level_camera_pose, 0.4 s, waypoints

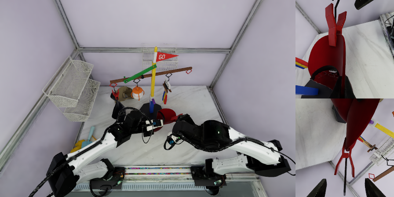R 190 572 318, -5 62 79, -58 -65 48, 61. L 69 647 334, 87 39 30, 16 36 -92, 4. Camera 885, 1 77 64, 100 -1 0
R548643329495562579442435548061 L517662333587539530516536408004

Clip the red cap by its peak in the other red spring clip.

R547642328494562579442434547062 L517661334587539530516535408001
